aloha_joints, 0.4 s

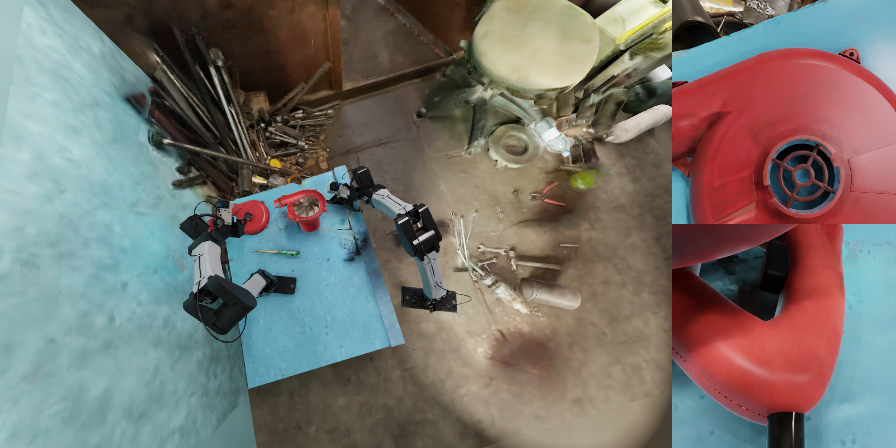R joints 34 139 96 -8 -52 -38, 379 98 34, -13 87 -48, 99 8 -11, 12. L joints 48 71 38 -28 28 42, 246 478 95, 63 1 -77, -1 -100 -2, 53. Camera 67 -5 885, 24 9 -97, 9 -99 -7
[0.846, 1.247, 0.665, -0.483, 0.485, 0.734, 0.58, 0.600, 2.423, 1.668, -0.144, -0.909, -0.655, 0.13]

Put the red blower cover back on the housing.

[0.741, 1.401, 0.600, -0.241, 0.429, 0.635, 0.68, 0.599, 2.421, 1.676, -0.154, -0.903, -0.653, 0.00]
